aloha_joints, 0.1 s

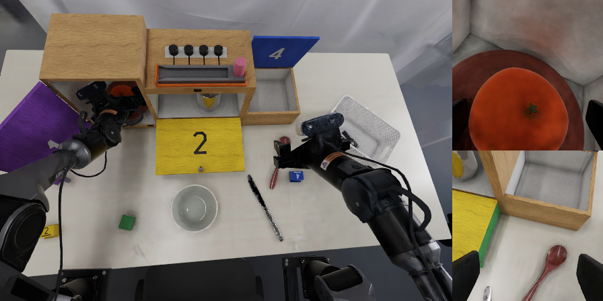R joints 14 70 -47 2 31 -2, 321 -222 211, 63 15 -77, 23 -97 0, 82. L joints -14 118 -62 -39 -16 4, 517 218 75, 80 2 -60, 26 -91 33, 99. Camera 150 -6 707, 29 -10 -95, -5 -99 9
[-0.237, 2.053, -1.090, -0.678, -0.288, 0.067, 0.99, 0.240, 1.224, -0.815, 0.041, 0.546, -0.037, 0.82]

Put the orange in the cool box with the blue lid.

[-0.232, 2.054, -1.087, -0.676, -0.292, 0.057, 1.00, 0.240, 1.224, -0.815, 0.041, 0.546, -0.037, 0.82]
